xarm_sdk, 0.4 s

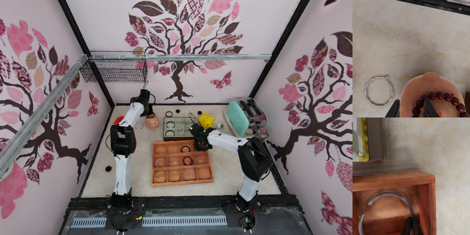R 319 -136 47, 28 -15 -95, 1 -99 16, 4. L 554 252 115, 47 10 -88, 21 -98 0, 28. Camera -123 47 883, 64 -1 -77, -1 -100 0
right.set_servo_cartesian([318.7, -136.1, 47.1, 170.6, -16.3, 3.0])
right.set_gripper_position(38)
left.set_servo_cartesian([554.0, 252.4, 115.4, -180.0, -28.6, 11.9])
left.set_gripper_position(252)

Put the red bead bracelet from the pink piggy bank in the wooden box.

right.set_servo_cartesian([319.5, -135.6, 40.5, 170.7, -16.4, 3.0])
right.set_gripper_position(0)
left.set_servo_cartesian([551.1, 251.8, 114.4, -180.4, -28.7, 11.8])
left.set_gripper_position(247)
